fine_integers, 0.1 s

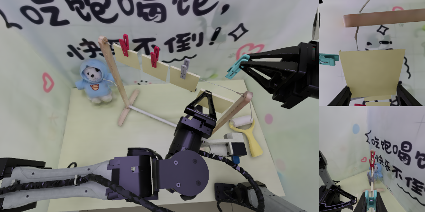R 243 -114 537, 34 94 -10, 94 -34 -2, 15. L 208 -59 429, 94 -35 -4, -4 3 -100, 67. Camera 46 29 754, 41 4 -91, 9 -100 0
24316,-11415,53689,-15537,-10699,-13856,1493,20830,-5883,42879,-10358,15072,-14304,6698

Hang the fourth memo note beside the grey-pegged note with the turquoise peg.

24314,-11416,53693,-15551,-10707,-13850,0,22415,-6653,42862,-10480,15036,-14529,5700
